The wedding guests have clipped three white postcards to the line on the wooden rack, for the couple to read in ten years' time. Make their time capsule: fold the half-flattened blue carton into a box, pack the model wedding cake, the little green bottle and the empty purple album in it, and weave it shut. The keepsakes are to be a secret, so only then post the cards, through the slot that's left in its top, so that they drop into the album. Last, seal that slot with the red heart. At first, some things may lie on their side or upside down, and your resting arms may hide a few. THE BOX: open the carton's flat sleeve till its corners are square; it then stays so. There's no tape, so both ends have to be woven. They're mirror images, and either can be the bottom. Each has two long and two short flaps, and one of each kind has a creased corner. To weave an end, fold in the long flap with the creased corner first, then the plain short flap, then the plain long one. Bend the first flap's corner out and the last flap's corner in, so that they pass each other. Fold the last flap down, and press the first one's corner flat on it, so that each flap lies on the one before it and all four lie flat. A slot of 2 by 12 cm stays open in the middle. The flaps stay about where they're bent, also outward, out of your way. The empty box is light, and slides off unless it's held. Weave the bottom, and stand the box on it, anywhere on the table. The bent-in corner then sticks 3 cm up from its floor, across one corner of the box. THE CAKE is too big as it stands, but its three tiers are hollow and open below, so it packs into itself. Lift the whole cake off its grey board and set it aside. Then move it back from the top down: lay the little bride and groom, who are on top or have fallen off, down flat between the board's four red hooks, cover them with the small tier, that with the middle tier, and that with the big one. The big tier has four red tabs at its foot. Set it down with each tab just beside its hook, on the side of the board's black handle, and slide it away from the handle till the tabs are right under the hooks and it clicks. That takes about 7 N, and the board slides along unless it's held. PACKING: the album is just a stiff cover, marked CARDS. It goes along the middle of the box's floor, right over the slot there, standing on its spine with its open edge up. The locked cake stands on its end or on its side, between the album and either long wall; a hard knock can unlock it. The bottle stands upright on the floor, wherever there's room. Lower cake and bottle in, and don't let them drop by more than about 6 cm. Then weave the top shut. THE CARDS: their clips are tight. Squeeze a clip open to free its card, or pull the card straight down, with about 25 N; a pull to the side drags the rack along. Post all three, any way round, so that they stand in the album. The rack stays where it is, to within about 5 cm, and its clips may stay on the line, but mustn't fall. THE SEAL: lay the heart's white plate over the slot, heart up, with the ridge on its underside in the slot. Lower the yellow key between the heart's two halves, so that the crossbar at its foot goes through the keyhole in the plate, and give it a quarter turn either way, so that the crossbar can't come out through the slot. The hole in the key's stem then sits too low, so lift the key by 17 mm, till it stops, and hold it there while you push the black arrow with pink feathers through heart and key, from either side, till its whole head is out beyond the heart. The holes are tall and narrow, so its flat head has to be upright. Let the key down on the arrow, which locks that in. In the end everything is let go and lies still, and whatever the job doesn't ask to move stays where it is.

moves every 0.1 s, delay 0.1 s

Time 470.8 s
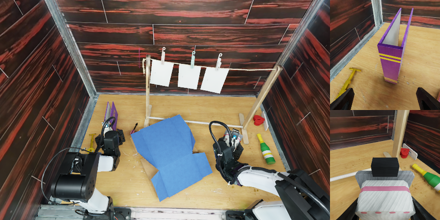C552 R585695359546531583588497452070 L425705374459541582591507541091

R504484501507504500490
R504484502507504500490
R503481503508504501490
R503480504509504501490
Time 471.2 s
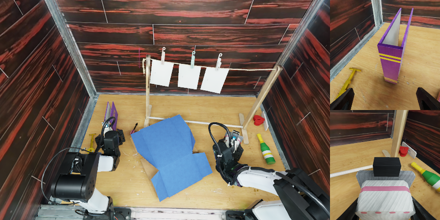C552 R585697358547532583588496452070 L425705374459541582591507541091

R503480504509504501490
R503479504508504501490
R502479503508503501490
R502479503508503501490
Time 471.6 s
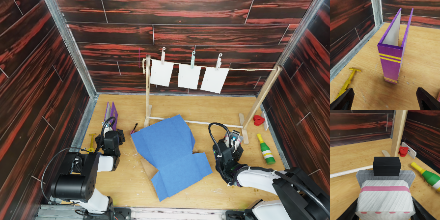C552 R585697358547531583587496452070 L425705374459541582591507541091

R502480503508503501490
R502481503507503502490
R500485503506502502490
R499490503504501502490
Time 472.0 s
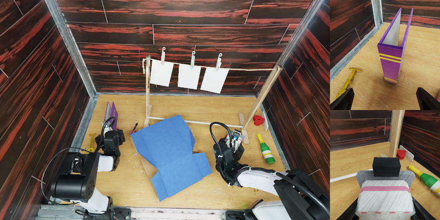C552 R586693358549527583586498449070 L425705374459541582591507541091

R498495503
R498497503
R498498502
R498499502
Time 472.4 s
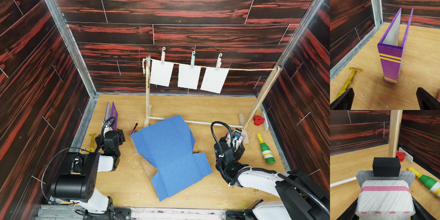C552 R586692359550526583586499449070 L425705374459541582591507541091

hold
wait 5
R499504500
R499507500
R499508500
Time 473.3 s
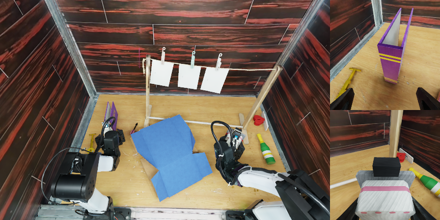C552 R586691359550525583586500449070 L425705374459541582591507541091

R499511499
R500513498499499499490
R500513498
R501515497
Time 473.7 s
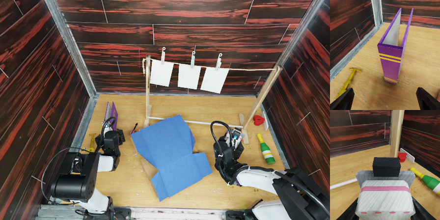C552 R585692360549525584586501449070 L425705374459541582591507541091

R502517496498499498490
R502516495498499498490
R502516495497499498490
R501515496498499498490
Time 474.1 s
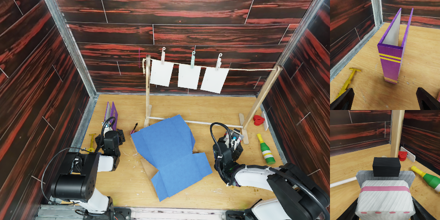C552 R585695360549524584586501449070 L425705374459541582591507541091

R501514496498499498490
R502517495498499498490
R503516495498499498490
R503515495498499498490
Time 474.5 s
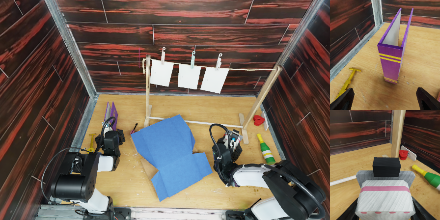C552 R585697360549524584586501450070 L425705374459541582591507541091

R502512495498499498490
R502510495497499498490
R503510495497499498490
R503510495497499498490
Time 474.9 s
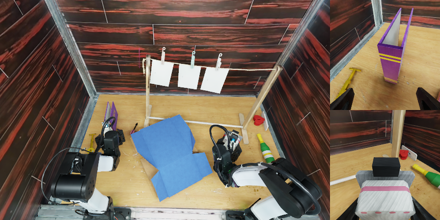C552 R585697360549523584586502450070 L425705374459541582591507541091

R503510495497499498490
R503510495496499498490
R502510496496499497490
R502509496495499497490
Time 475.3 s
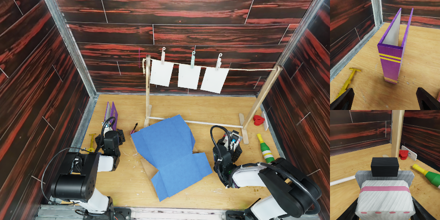C552 R585697359548523585587503450070 L425705374459541582591507541091

R502509496495499497490
R500500500500500500490
hold
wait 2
R500500500500500500522 L503514493492501497478
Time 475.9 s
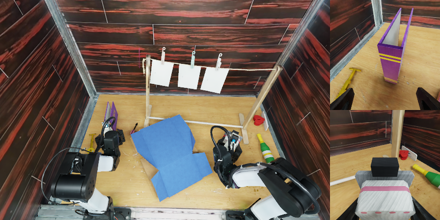C552 R585697359548522585587503450070 L425705374459541582591507541091

R500500500500500500522 L506527486485501494478
R500500500500500500520 L506526486485501494488
R499497501 L508509494483501490477
R499496502 L510490503482501487477
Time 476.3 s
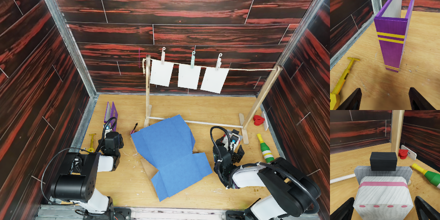C552 R585698359548523584587501450091 L426712370462554575591510539059

R501500488499504499500 L514479509481501483465
R503503474496508497500 L516485504477501481476
R495499465495503495500 L521503495473500481469
R490492462495499495500 L526513491471500481481
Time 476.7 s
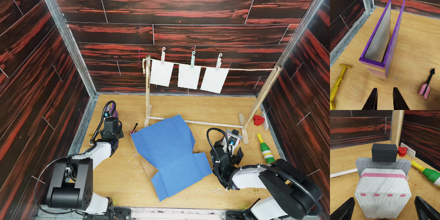C552 R583700354549526583587496450091 L431699379472567569593500537013

R489490471492492494500 L534521492471501482486
R491493478488488492500 L540522495472501482500
R498499484485487490500 L545521498474503482500
R500506486482484489500 L546519500475503482500
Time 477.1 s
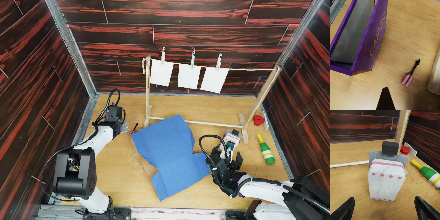C552 R578696347540530586591490461091 L442701382485584553593494535000

R500508489484487490500 L534516497480501486500
R499511489483486490500 L534516497480501486500
R498512488482486490500 L537515498479502486500
R499509490486489492500 L531513500482502488500
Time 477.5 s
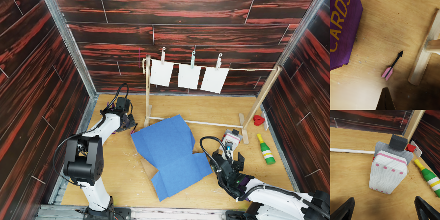C552 R577698344531541586595477477091 L452704385498592539593487534000

R498507488485488492500 L534513501482503487500
R496507486484486492500 L536513500480503487500
R494504483482484492500 L537512506481503486500
R491500482481483493500 L536512506482503487500
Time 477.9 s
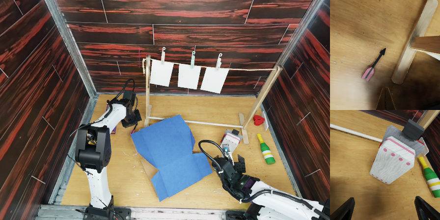C552 R577702339524552582594467494091 L463706392510596527593481532000

R487497480481483493500 L526511501486502490500
R486497477480482493500 L518509501489501494500
R481496476481481494500 L511507497492500496500
R478495476482481495500 L507506495493500498500
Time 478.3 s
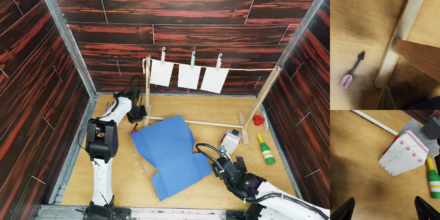C552 R573701334514566574591462516091 L469707396518596521592476532000

R472495479484480497500 L505507492494500498500
R467497482485479498500 L504507492494500499500
R465503483485478497500 L503508492494500499500
R464506484485477496500 L503507492495500499500
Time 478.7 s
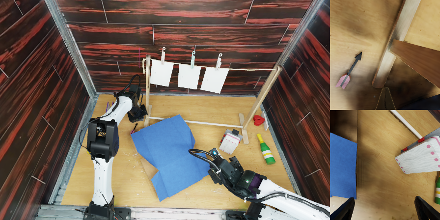C552 R563701328502576564584463541091 L469707396518596520592476532000

R467507482486476496500 L503507493495500499500
R469506480487476496500 L503506494496499499500
R472504477488475497500 L502505496497499500500
R473503476489474497500 L501502497
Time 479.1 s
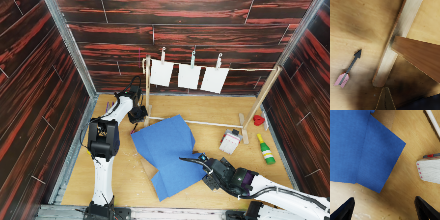C552 R554705322493585552569466564091 L470708394519597516591477533000

R475502475490473498500
R475502475490472499500
R477503477491472500500
R478504478491472500500
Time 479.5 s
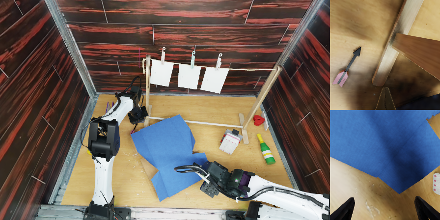C552 R548708315484591539549472583091 L470709394519597516591477534000

R480505480491471500500
R481506480491470500500
R484505482491470501500
R485505483491470502500
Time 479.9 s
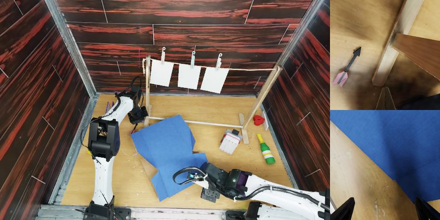C552 R545711308479594525523480595091 L470709394519597516591477534000

R488504484490470503500
R489503483490470503500
R490501482490471503500
R490499481490471504500
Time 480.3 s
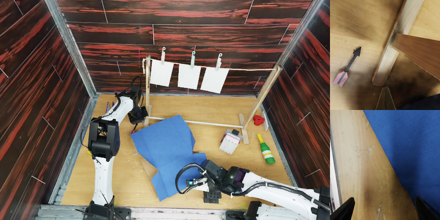C552 R543714304474596509497489599091 L470709394519597516591477534000

R489497480490471504500
R488496480491472505500
R488497481492475506500
R490498482493480506500
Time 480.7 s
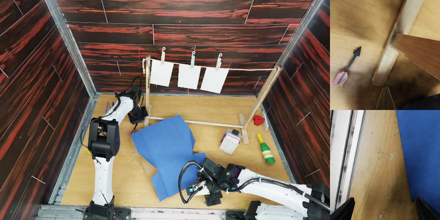C552 R541716299472596495472497596091 L470709394519597516591477534000

R491498485494484505500
R491498487495487504500
R494500489495491503500
R495500490495493502500
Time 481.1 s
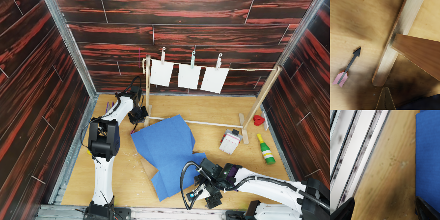C552 R541717296472595487460500592091 L470709394519597516591477533000

R496500490496494502500
R496500491496496501500
R496499492497497502500
R497498493497498502500
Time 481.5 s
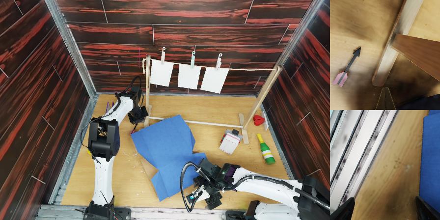C552 R541718295473595485457502590091 L470709394519597516591477533000

R497498494497498502500
R498498494497498502500
R498498494497499501500
R498498494497499501500
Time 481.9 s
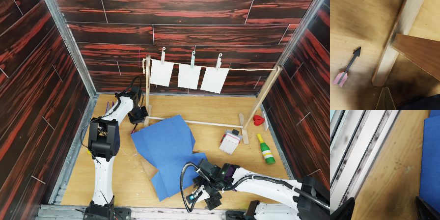C552 R540718295472595484456502590091 L470709394519597516591477534000

R499498496
R500499498
hold
hold
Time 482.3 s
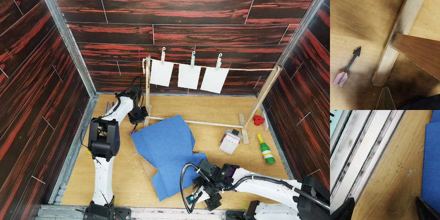C552 R539717294471594482455503589091 L470709394519597516591477534000

hold
hold
hold
hold
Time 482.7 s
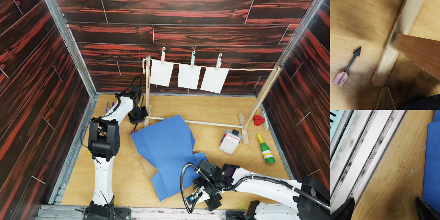C552 R540717293472594482455504589091 L470709394519597516591477534000

hold
R499510506 L503509497500501499500
R500520510 L505520493501501499500
R498522515 L507520489
R496518516 L510512490503501499500
R490508518504499504500 L514501491502501498500
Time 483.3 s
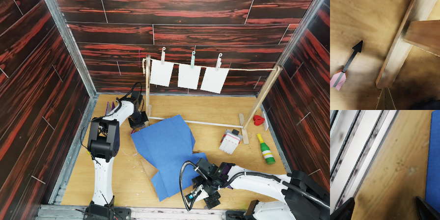C552 R540723297474595481456506590091 L471717388518598512592479534000

R486501521507500506500 L514495489500501497500
R482496525510500507500 L514497484496501496500
R480494529512501508500 L515502476492502496500
R479493531512501508500 L515504475491502496500
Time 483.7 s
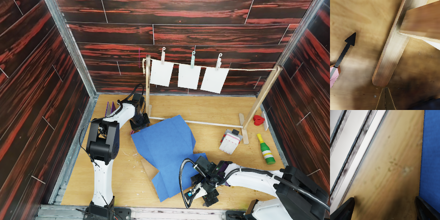C552 R539724298473594481455505589091 L473716388519597515591477533000

R477493533513502509500 L515505473490503496500
R477493533514502509500 L516503472490503496500
R477493532514502509500 L517501470490504496500
R477493532514502510500 L519498468490504496500
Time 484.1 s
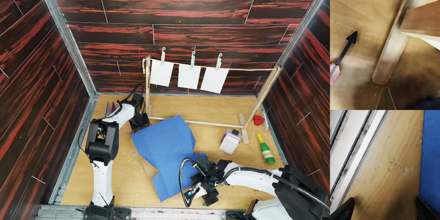C552 R539724298473594480455506589091 L472715387520597516591476534000

R477493532514502510500 L520495466490504497500
R478492530513501509500 L521491465490504497500
R480491529513501509500 L521489465491503497500
R483490533512500508500 L519490469491502498500
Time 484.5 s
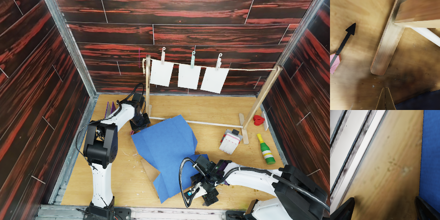C552 R539724299473594480455506589091 L475710384520597516591475533000

R487490538512499508500 L517491474492500498500
R491490544511497507500 L514494481492498498500
R494491546511494507500 L512496486493496499500
R498494547511493506500 L512496489493496499500
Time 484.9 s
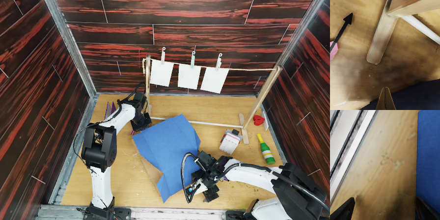C552 R540722304471594479454506588091 L476706382521597516590475536000

R501496547512492505500 L513496490493496499500
R503498546512492504500 L513496490493496499500
R505500545512492503500 L513497491494495499500
R507500544513493503500 L514498492494495500500
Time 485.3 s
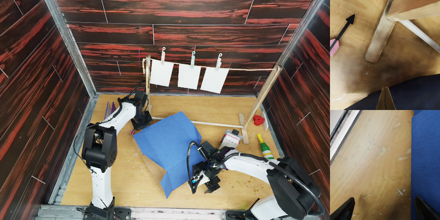C552 R543721312469593478448503585091 L477703383520596518588475541000

R507500544514493503500 L514499492494495500500
R507499544516495504500 L516499492494495500500
R507498542516495505500 L515500492494495499500
R505495533518499507500 L517499487494496500500
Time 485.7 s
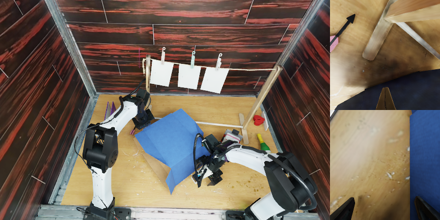C552 R547721320468593482444496583091 L480701383518597519585475546000

R502493525519501509500 L518499484495498500500
R498493518518502508500 L516500484495499500500
R498491513517503509500 L516498482496500500500
R498491510515504509500 L513497482497500500500
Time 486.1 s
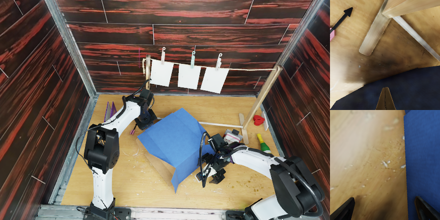C552 R549720322463592492446485583091 L483700381517597519584476549000

R499492508514505509500 L512497482
R497493508511504508500 L510497486498500500500
R497494506509503507500 L508499489
R497495504507503506500 L506500490499499501500
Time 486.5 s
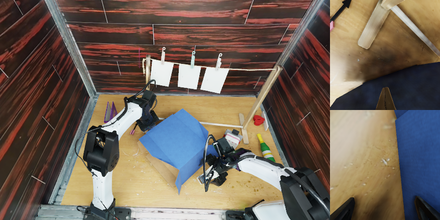C552 R550719322459591501448476582091 L485699378516597519584477549000

R499495502506504506500 L507499490
R499496500505504505500 L507499491500500501500
R499497501504503504500 L506500493
R498498502503502503500 L504501494
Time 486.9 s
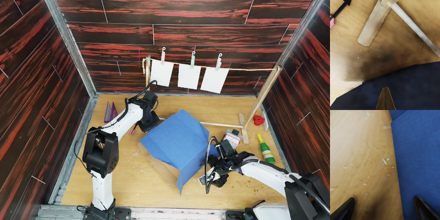C552 R551719321456590505450471582091 L486698377515597520584477549000

R498498503502502503500 L504502495
R498498503502502503500 L504502495
R498498503502502503500 L504502495
R498498503502502503500 L503502496
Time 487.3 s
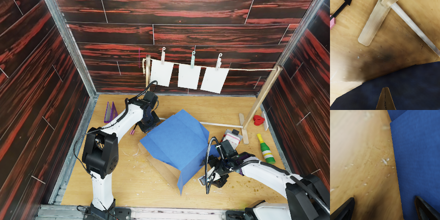C552 R550719321456590505451471582091 L485698377514597521584477549000

R498498503502502502500 L503502496
R498498503 L503502496
R498498503 L503502496
R498498503 L502502497
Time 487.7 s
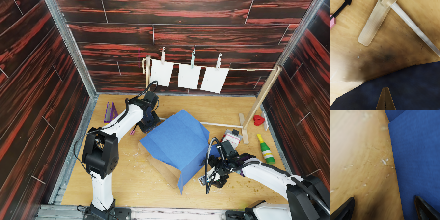C552 R550719321455589506453470583091 L486698377514597521584477550000

R498498503 L502502497
R498498503 L502501498
R498499503 L503501498
R499499503 L502501498
R499499503 L502501498
R499499503 L502501498
R499499503 L502501499
R499499503 L502501498
R499499503 L502501499
R499499503 L502501499
R499499503 L502501499
R499499503 L502501499
R499499503 L504501496
R499499503 L506501494
R499499503 L506501494
R499499503 L507501492
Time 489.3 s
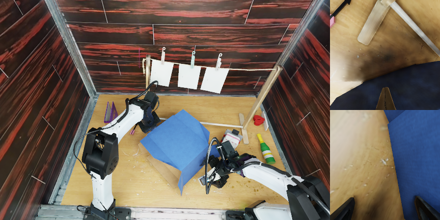C552 R551719321455589506453470583091 L486698376515597521584477549000

R498499504 L507502492
R498499505 L506502493
R498499505 L504503494
R498499505 L502503496
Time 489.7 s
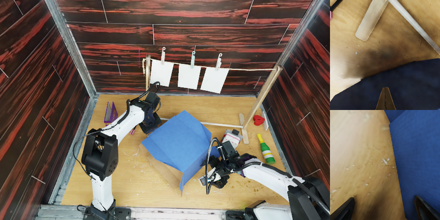C552 R551718321455589506453471584091 L488697375515597521584476549000

R497499506 L501504497
R497499506 L501504497
R497499506 L501504497
R497499506 L501504497
R497499506 L501503497
R497499506 L501504497
R497499506 L503503495
R497499506 L505504493
R497499506 L506504492
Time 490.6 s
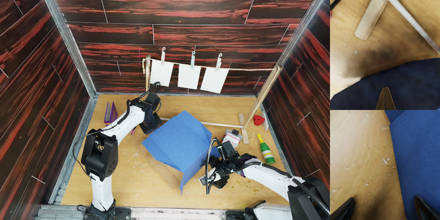C552 R551718320455589506453471584091 L489697374515597521584476549000

R497499506 L506504491
R497499505 L504503492
R498500504 L502502494
R498500502 L499500497
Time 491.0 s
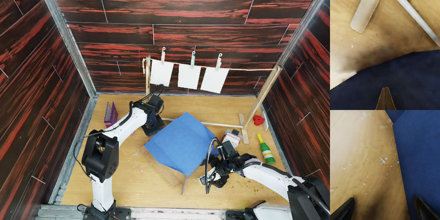C552 R551718322455589507454470583091 L491698371516597520584476549000

R498500502 L499500497
R499500501 L500500498
L500500498
L500500498
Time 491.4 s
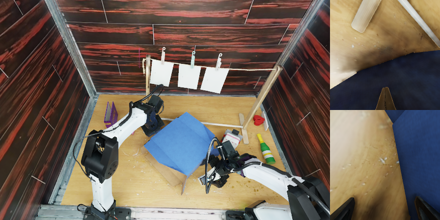C552 R551718322455589508454470583091 L491698371516597520584476549000

L500500498
L500500498
L500500498
R503499495499499500500 L497499500499501500500
R508499488498498499500 L494498502499502500500
R516492478493501497500 L489491501497501501500
R522484467488504496500 L484484500495500502500
R522486465486504495500 L483483503496499503500
R523474463482508494500 L481473510503501504500
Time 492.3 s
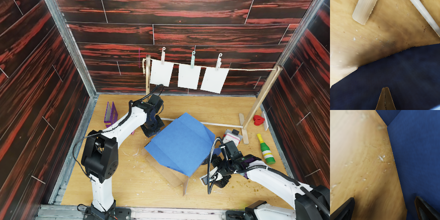C552 R553713321453588512457466583091 L492694367518597513585478548000

R525463463479513493500 L480466514508503504500
R522456471479517494500 L478465512513505505500
R518459475480518494500 L478463509517506506500
R517469476478519493500 L477462505520506506500
